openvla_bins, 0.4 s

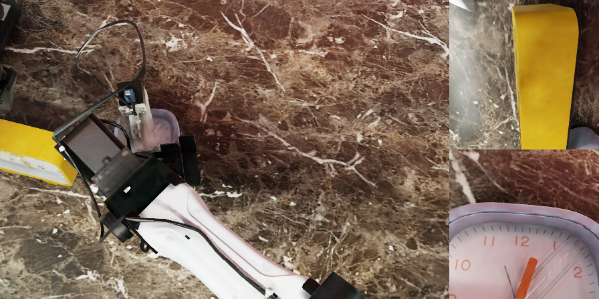R -108 8 765, -5 -25 97, 99 -12 2, 95. L -278 -21 633, 0 32 95, 25 -92 31, 71. Camera 754, 0 -31 -95

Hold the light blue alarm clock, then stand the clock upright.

128 128 128 128 129 127 255 128 128 128 128 128 128 190
